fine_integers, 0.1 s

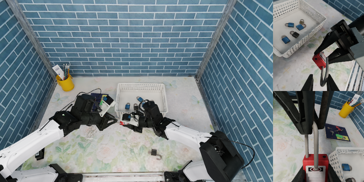R 254 -7 156, 26 84 -47, 95 -12 30, 38. L 239 50 211, 31 -71 -63, -77 -57 27, 24. Camera -130 -51 868, 64 -2 -77, -1 -100 1
25384,-725,15631,-16329,-17074,-12623,3796,23877,5002,21129,22079,-9427,8326,2391

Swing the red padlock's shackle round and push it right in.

25380,-724,15631,-16323,-17074,-12619,0,24114,4912,21784,21812,-9299,8504,104
